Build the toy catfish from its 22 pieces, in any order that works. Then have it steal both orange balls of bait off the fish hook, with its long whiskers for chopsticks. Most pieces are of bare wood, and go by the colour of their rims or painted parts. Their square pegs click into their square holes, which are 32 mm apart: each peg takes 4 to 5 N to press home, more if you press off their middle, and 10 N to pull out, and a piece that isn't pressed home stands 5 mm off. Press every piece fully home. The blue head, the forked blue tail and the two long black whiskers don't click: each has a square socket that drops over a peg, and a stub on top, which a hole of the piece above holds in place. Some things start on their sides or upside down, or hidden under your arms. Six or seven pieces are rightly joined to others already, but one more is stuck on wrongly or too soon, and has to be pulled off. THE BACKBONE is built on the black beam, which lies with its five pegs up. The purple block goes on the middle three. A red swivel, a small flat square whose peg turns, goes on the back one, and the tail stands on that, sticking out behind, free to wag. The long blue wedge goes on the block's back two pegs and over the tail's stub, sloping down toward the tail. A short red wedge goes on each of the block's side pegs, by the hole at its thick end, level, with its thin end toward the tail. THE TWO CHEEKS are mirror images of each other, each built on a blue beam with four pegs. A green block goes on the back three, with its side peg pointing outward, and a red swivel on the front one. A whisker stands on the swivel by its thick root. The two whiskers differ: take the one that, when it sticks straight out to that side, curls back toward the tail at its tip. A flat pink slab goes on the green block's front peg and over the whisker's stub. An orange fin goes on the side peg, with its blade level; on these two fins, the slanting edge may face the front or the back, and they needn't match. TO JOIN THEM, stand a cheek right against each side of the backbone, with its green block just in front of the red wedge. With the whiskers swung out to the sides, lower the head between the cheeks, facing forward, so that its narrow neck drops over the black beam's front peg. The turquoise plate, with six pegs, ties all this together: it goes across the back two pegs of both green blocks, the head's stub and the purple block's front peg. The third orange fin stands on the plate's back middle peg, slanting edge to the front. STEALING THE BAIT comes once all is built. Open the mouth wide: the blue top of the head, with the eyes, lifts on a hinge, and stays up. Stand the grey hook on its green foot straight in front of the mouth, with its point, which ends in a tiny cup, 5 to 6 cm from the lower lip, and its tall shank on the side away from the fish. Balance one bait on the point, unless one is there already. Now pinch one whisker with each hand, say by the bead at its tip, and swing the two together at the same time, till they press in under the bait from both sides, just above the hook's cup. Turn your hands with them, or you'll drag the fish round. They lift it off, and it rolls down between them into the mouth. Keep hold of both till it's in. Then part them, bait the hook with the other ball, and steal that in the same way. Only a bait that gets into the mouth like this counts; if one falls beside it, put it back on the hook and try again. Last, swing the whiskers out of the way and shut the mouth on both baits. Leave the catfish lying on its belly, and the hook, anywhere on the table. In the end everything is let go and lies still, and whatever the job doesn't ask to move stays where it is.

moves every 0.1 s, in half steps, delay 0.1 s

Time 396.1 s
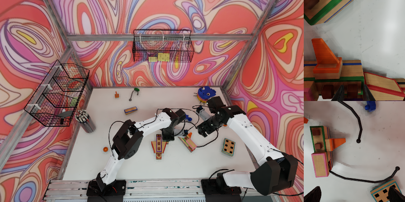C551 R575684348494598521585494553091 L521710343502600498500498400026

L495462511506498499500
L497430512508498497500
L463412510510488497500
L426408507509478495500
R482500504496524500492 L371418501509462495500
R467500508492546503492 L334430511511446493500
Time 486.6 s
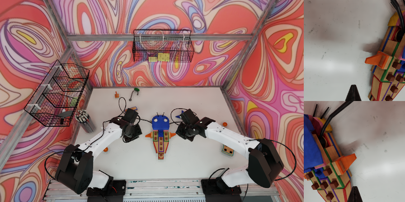C551 R540701348473592526584536460000 L479702344529593522588465532000

R502504500
R500504500
R500504500
R500504500
R500504500
R500504500
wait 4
R503512510 L503512506
R506524517500498500500 L508526513500498500500
R509534527 L512536519
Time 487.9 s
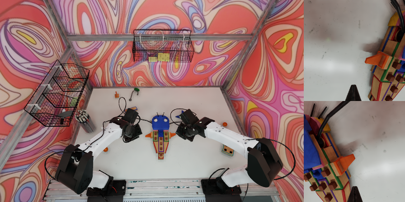C551 R540703348474593525585535460000 L479703344529593522588465532000

R512538531502494502500 L515544522502496498500
R514540533502494504500 L515548522
R511542529500492504500 L512550521502494498500
R509544527500490504500 L512554519
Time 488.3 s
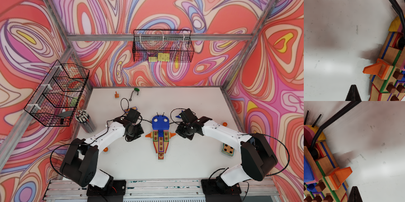C551 R542708353474593525585534460000 L482708348529593523587465533000

R509544527500490504500 L512554517500494500500
R507542525502490504500 L512548515
R507540523502490504500 L511544511
R497528512502492504500 L513532505
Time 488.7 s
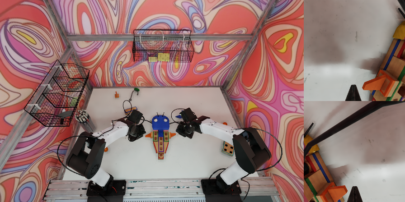C551 R543714358474593525586534462000 L484714351528593523587465535000

R492518503502494504500 L512524497
R487510495500494504500 L511520491
R485508492 L511518489
R482510488 L509520489
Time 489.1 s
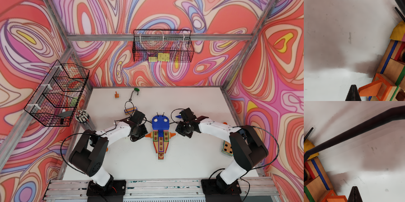C551 R542715359474593525586535463000 L487715351529593524587464535000

R479508488 L509520487
R465498496501494512500 L523510493499500494500
R454488501504492520500 L540500497502506484500
R442476507507490527500 L555490502503510475500
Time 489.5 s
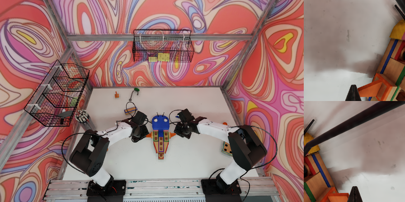C551 R539716358472593525587535465000 L488715351527593525587465536000

R430468508508486533500 L569480502506514469500
R415458510511482539500 L585470504508518463500
R396448510514478547500 L599460506511524454500
R399448512514478547500 L599460506511524454500
